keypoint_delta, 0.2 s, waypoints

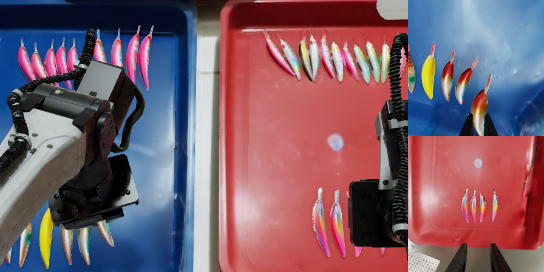R 201 688 268, 0 90 43, 100 -1 1, 27. L -132 792 296, -1 100 -3, 96 2 30, 13. Camera 859, 0 89 46, 100 0 0

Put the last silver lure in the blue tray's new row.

R500500500495500500504500500 L508529492496499501505500520
